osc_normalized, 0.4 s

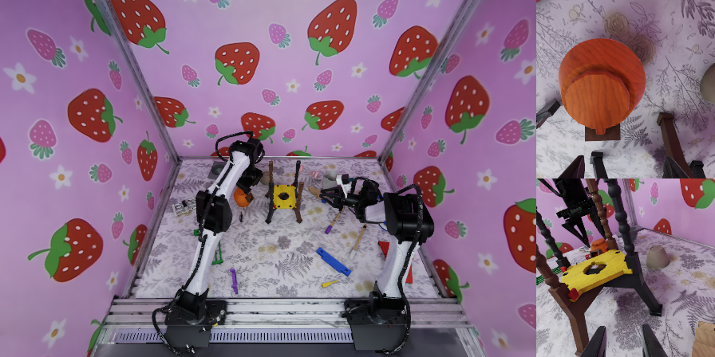R 424 -178 118, 34 94 -8, 90 -35 -25, 27. L 458 134 121, 8 -2 -100, 82 -56 7, 59. Camera -124 55 882, 64 0 -77, 0 -100 -1

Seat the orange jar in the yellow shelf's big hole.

[0.000, 0.000, 0.000, 0.000, 0.000, 0.000, 0.42, -0.006, 0.003, -0.002, 0.002, 0.005, -0.002, -0.26]
